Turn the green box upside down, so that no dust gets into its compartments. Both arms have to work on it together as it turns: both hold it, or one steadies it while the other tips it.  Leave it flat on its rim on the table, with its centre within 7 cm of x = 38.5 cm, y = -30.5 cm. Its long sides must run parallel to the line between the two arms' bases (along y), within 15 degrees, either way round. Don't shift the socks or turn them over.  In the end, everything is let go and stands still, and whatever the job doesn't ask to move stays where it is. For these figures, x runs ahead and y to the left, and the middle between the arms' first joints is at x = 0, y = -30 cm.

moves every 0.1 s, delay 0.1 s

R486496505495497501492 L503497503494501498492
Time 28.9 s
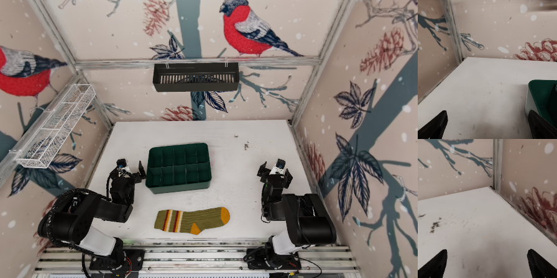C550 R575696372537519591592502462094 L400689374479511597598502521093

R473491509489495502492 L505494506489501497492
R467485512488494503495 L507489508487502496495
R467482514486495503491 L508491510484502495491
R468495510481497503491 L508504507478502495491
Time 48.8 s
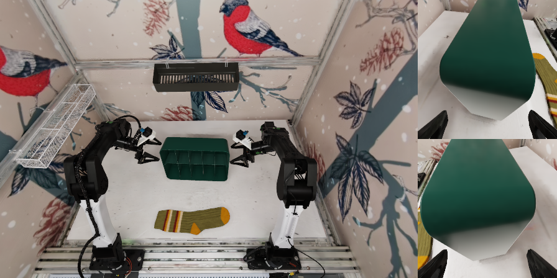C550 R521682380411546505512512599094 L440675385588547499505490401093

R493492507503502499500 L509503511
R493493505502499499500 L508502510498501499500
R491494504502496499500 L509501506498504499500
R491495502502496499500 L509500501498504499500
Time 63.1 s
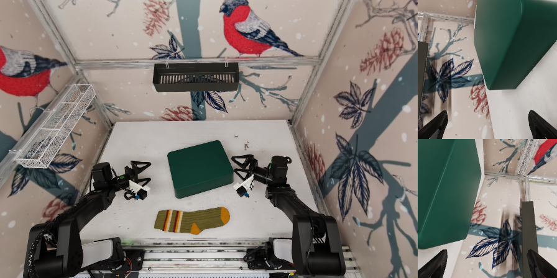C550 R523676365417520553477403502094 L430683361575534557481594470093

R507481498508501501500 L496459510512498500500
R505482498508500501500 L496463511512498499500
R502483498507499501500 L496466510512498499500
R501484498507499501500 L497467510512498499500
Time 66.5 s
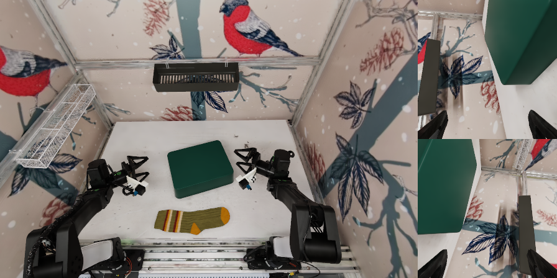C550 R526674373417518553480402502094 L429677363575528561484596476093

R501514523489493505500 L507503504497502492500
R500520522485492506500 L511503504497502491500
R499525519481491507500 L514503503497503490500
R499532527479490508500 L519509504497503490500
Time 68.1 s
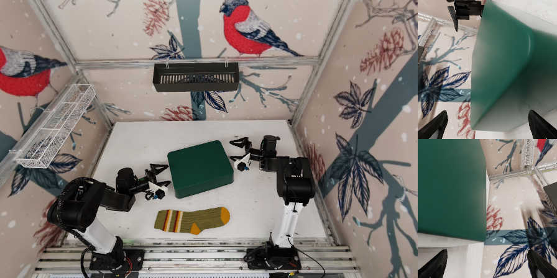C550 R522692395408519535490404526094 L449696365583523551497593462093

R489514492496500500500 L506488515505496499500
R490515492495500500500 L505488514505496499500
R493515489495500500500 L502489515504496499500
R494514487496500500500 L500489516504497499500
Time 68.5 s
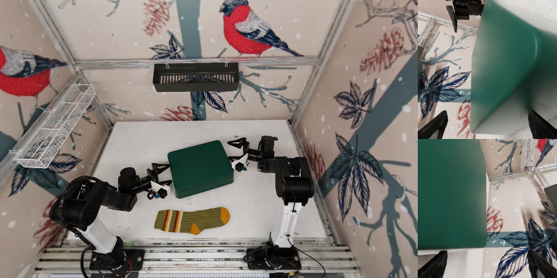C550 R520692395408519535490404526094 L450696366582523552498593463093

R493514481495500500500 L497488519504497499500
R493512476495499501500 L494489521504497499500
R491509471495498501500 L493489522504498499500
R489507469495497502500 L493490522504499499500
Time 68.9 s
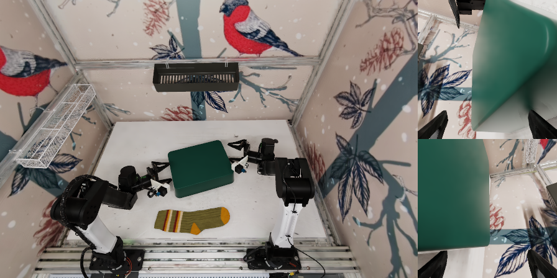C550 R521694393410520538490404526094 L448695369581523554498593463093

R487506468495496502500 L495491520504500499500
R486506469495496502500 L496492519503501499500
R485506470495495502500 L498492516503501500500
R485506471495495502500 L499491515504501500500
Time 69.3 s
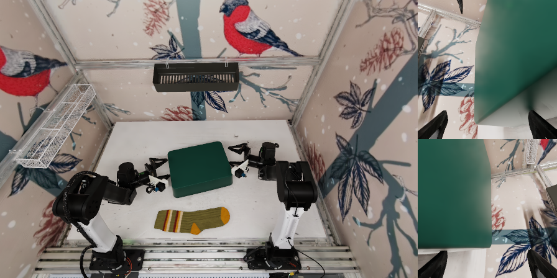C550 R520694388410520539490404527094 L446695374581522555499593463093

R485506475495495502500 L501492512504501500500
R486506477495495502500 L501493510503501499500
R490506481495495502500 L499493508503501499500
R494506482495495502500 L497492506503502499500
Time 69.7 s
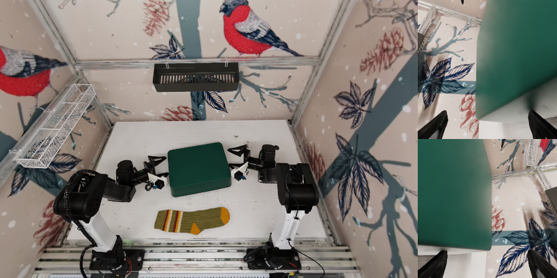C550 R520694385410520539490404526094 L444695376580522555500593463093

R500506482495495502500 L491492506503502500500
R506506482495495502500 L486493505503501500500
R513504482496495502500 L481491504
R517502483496496501500 L481489502503501500500
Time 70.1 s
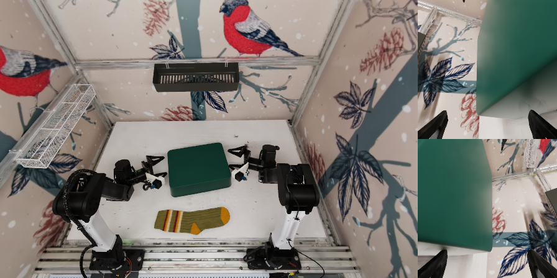C550 R521694384410520537490405528094 L440695376581522555500593463093

R516500483497496501500 L483487500503502500500
R509499485498495501500 L489485500504502500500
R509493484498495501500 L489478498505502500500
R512487484499496501500 L486473497505502500500
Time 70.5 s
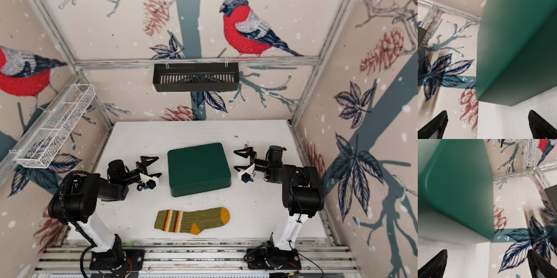C550 R527694382410521537490405529094 L435694375581522554500593462093

R509487485499496502500 L489475498504501500500
R502492487499496502500 L494481500504501501500
R496500488497495502500 L501489501
R495504489496496502500 L501492503
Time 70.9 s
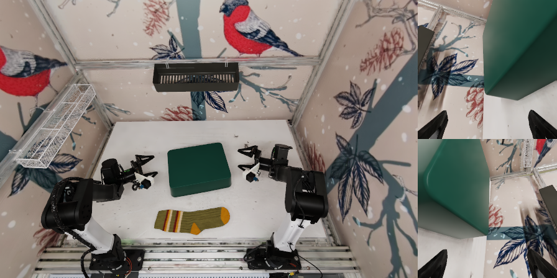C550 R531690380410521537489405528094 L432690374581521555500593464093

R495502491497496502500 L501491504
R495501492498497502500 L501490504503501500500
R496500494499497502500 L501490504503501500500
R498501495 L501492503
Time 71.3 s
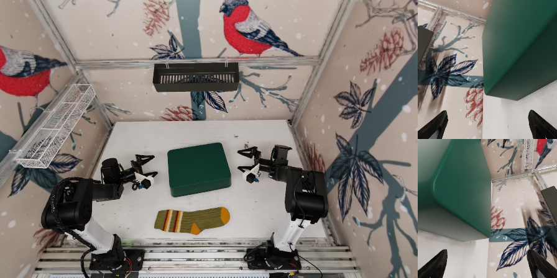C550 R530690379409521535490405529094 L432689374581521554500594465093

R499501497 L501495501
R499502498
R499502499
R500502499
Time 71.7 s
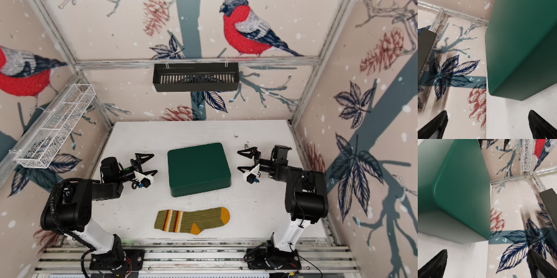C550 R530690378408520534490405529094 L432688375582520554500594466093

R500502499
R500502499
R500502499
R500502499
R500502499
R500502499
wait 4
